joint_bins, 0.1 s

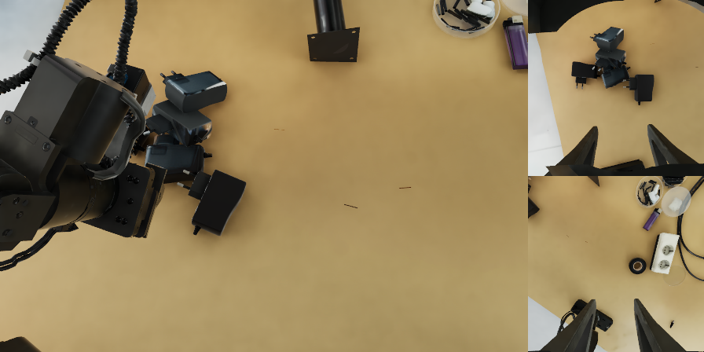R joints 3 81 90 -86 -10 -31, 263 -267 251, 22 18 -96, 58 -82 -2, 48. L joints -34 62 55 -61 -10 -13, 213 204 163, 40 -6 -91, -31 -95 -8, 63. Camera -4 0 701, 38 10 -92, 3 -99 -10

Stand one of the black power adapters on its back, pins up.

131 130 127 128 125 123 130 120 131 123 134 125 123 172
